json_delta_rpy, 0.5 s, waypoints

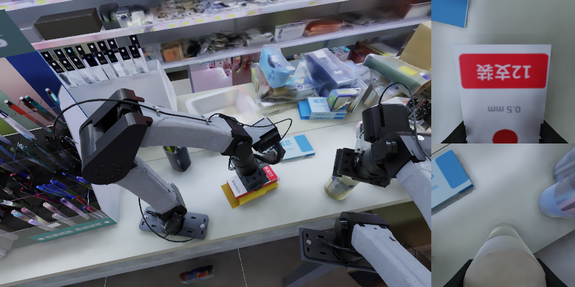R 169 -239 120, 42 -7 -91, -17 -98 0, 64. L 154 14 45, 13 -21 -97, -83 -55 0, 65. Camera -180 19 630, 61 18 -77, 17 -98 -9

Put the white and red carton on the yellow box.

{"right": {"position": {"x": -0.7, "y": 0.1, "z": -1.0}, "rotation": {"roll": 0.3, "pitch": 0.2, "yaw": 0.3}, "grip": 0.54}, "left": {"position": {"x": 0.4, "y": 0.8, "z": -3.6}, "rotation": {"roll": 0.1, "pitch": 0.3, "yaw": 0.3}, "grip": 0.54}}
